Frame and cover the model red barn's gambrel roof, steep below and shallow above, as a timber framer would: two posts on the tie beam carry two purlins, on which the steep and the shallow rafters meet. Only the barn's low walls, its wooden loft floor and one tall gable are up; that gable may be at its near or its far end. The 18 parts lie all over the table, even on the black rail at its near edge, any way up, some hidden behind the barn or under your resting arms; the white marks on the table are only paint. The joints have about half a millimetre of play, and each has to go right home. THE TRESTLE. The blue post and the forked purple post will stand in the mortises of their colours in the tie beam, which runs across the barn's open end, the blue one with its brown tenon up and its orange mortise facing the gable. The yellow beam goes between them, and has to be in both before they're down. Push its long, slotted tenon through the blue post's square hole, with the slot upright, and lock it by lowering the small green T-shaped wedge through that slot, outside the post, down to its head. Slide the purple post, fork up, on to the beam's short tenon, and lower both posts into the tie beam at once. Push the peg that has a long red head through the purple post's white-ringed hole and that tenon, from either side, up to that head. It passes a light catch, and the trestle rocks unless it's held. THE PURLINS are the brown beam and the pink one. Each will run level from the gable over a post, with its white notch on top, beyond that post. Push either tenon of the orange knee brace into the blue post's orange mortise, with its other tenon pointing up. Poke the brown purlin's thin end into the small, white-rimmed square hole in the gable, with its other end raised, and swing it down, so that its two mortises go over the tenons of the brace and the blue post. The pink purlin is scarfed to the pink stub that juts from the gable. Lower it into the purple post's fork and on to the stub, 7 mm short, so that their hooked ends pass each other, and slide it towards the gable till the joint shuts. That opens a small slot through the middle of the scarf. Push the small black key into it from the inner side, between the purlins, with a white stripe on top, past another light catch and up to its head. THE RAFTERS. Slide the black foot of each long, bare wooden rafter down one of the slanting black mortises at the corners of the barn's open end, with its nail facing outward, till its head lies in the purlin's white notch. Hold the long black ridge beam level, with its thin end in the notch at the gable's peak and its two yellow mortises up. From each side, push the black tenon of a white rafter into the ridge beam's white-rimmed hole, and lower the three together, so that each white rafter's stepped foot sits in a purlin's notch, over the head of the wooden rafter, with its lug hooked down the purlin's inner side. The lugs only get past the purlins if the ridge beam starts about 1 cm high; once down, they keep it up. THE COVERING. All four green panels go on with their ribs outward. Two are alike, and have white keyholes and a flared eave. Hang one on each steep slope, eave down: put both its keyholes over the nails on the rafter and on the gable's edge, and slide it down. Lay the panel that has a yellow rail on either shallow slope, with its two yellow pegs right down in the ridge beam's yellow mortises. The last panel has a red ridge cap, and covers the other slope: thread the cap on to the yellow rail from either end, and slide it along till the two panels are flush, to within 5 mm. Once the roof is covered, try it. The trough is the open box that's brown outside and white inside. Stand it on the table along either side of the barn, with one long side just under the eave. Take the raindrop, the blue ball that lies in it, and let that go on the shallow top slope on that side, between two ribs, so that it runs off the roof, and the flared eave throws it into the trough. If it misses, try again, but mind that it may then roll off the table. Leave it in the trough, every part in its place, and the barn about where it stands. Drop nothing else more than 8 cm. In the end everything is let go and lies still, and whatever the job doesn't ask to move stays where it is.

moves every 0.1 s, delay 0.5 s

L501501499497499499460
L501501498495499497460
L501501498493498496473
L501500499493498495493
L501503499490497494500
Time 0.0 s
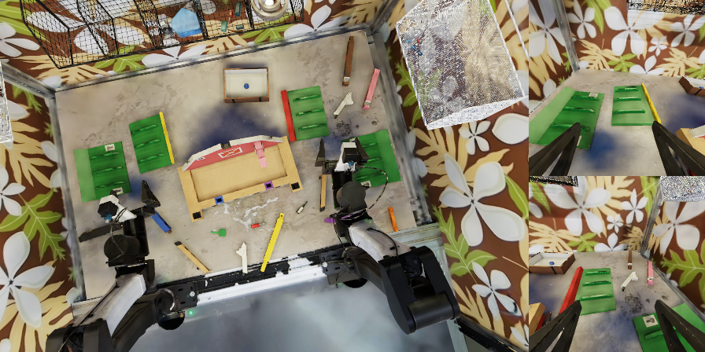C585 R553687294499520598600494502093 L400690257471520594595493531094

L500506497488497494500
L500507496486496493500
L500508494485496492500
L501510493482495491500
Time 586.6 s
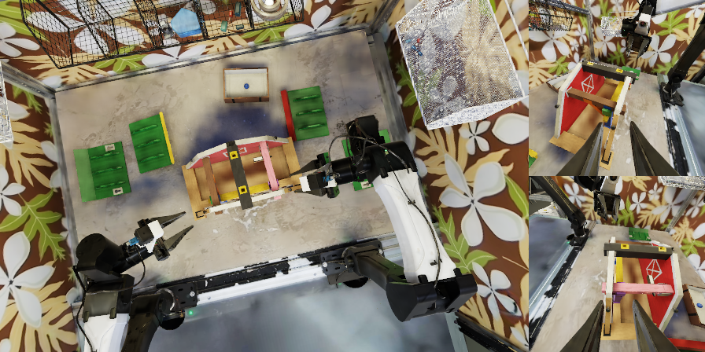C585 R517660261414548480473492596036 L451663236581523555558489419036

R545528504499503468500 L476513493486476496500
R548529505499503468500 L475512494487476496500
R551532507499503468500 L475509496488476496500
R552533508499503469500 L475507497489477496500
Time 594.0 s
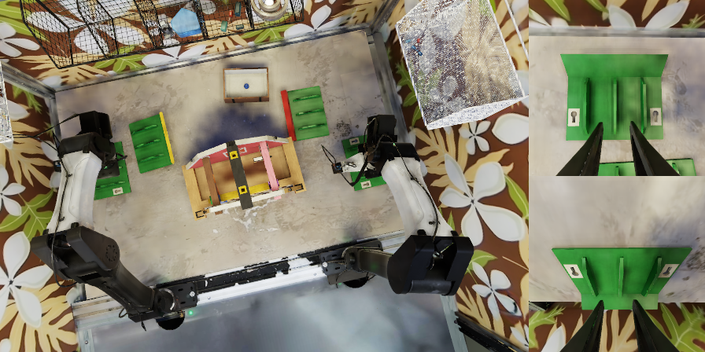C585 R581707281527596508476499597036 L372707273451586488475499597036

R504516503 L494516497
R504516503 L494516496
R504514503 L494516496
R504511503 L496513496
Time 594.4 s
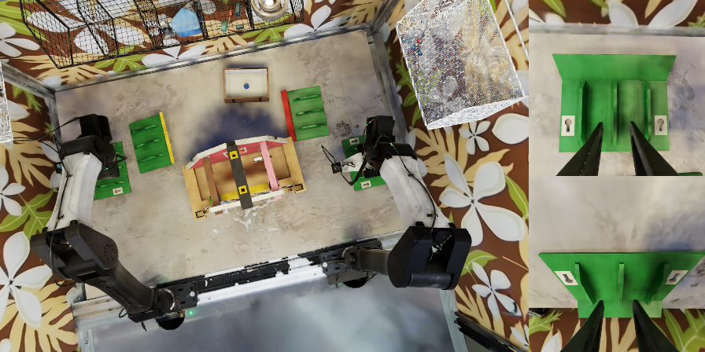C585 R581710282527596507477499597036 L370710273451586489475499597036

R503509503 L497510497
R502507502 L499508496
R501507501 L499508496
R501507501 L499508496
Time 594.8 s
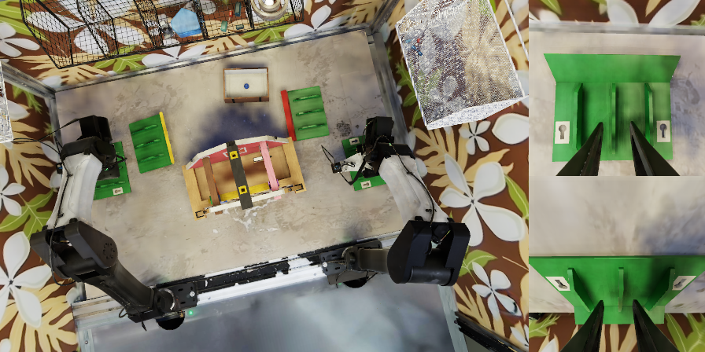C585 R582713282527596507477499597035 L369713273451586489475498597036

R501507501 L499507496
R501506500 L499506497
R501503501 L499504498
L500502500
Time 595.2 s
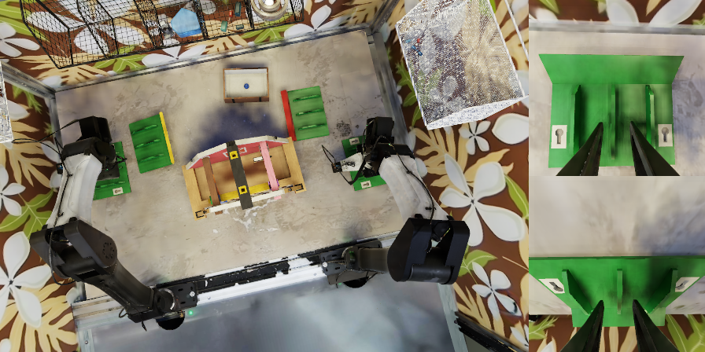C585 R583714283527596508477498597035 L368714273451586489475498597036

hold
L502501500
L502501500
L502501500
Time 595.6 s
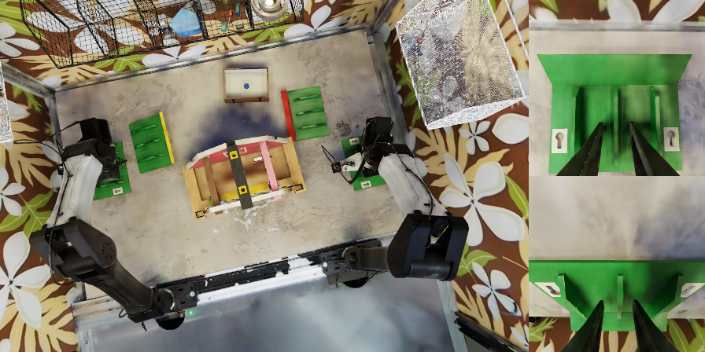C585 R583716283527596507476500597035 L368715272451586488476500597036

hold
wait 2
R500500500500500501465 L501500500500500500464
R500500500500500501465 L500500500500500500464
R500499501500500500487 L500500500500500500486
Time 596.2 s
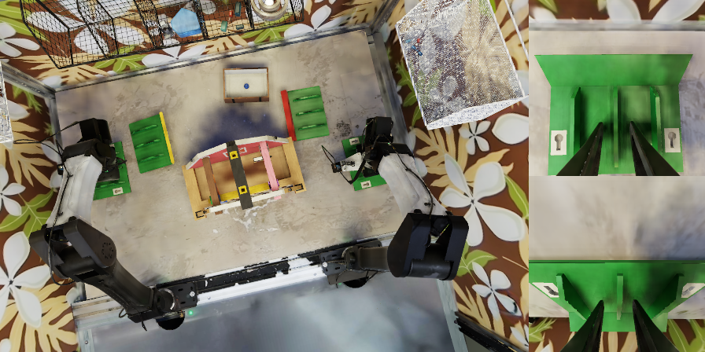C585 R583716283527596507476500597035 L368716272451587489476500597036

hold
hold
hold
hold
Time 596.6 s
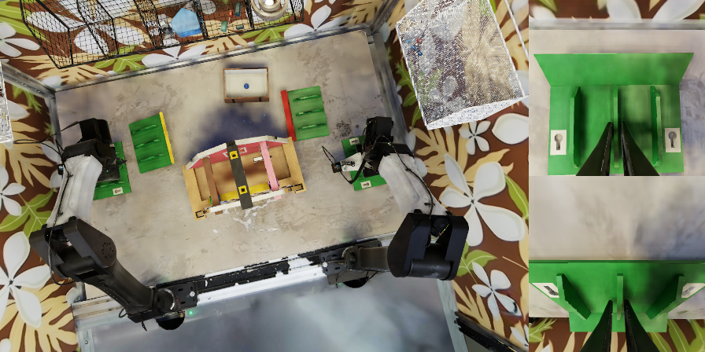C585 R583716283527596507476500597009 L368716272451587489476500597009

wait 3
R500492501 L500491500
R500484501 L500483500
R498475500501500501497 L511473498501500497496
R497469500 L521463496502500493496
R492469498501500503497 L533459494505500488496
R488471498500500505497 L542456492507499485496
R485475496500500507497 L545456493508499484496
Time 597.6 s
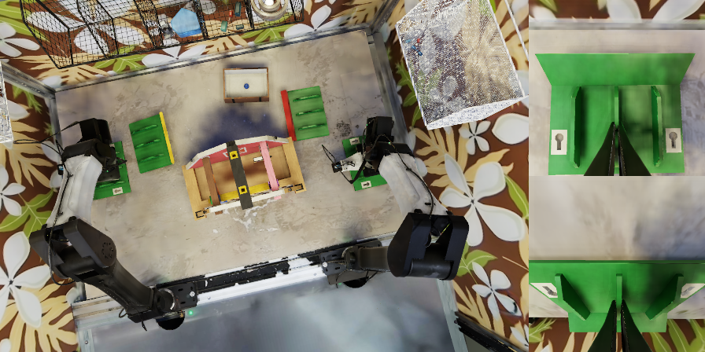C585 R583716283526596507476500597005 L368716272451587488476500597005

R480477495499500509497 L547461490508498483496
R476476494499500510497 L547466488507498482496
R474474495499500511497 L547469487506497482496
R469472495499500513497 L547467489507497482496
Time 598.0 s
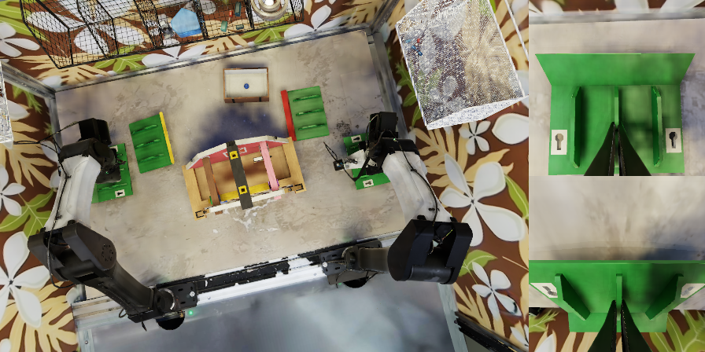C585 R582710284525597506476500597005 L373712270459590487477503597005

R466471493498500515497 L548466489507497482496
R463471492497500517497 L548466488507497482496
R461470491497501518497 L549466488507497482496
R460471490496501519497 L549467488507497481496
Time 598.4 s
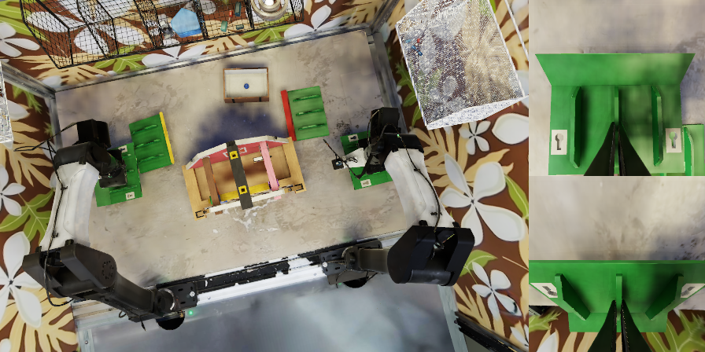C585 R578705284517598504475501597005 L386705267475596492477502597005

R459472489495501519497 L549467488507497481496
R458473489495501520497 L549467488507497480496
R457474489495501520497 L549466488507497480496
R457476489494501520497 L549466488507497480496
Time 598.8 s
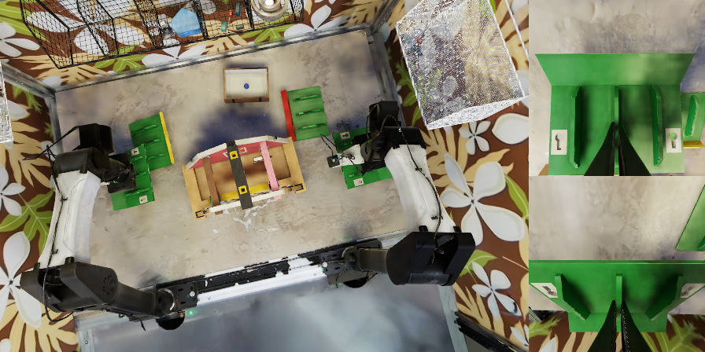C585 R569699284504600501474500597005 L399699265492600496477502597005

R457477489493500520497 L550466488507497480496
R457478490493500521497 L550466488507497480496
R457481490492501521497 L550466489508497480496
R454480489492501522497 L549466491508497479496
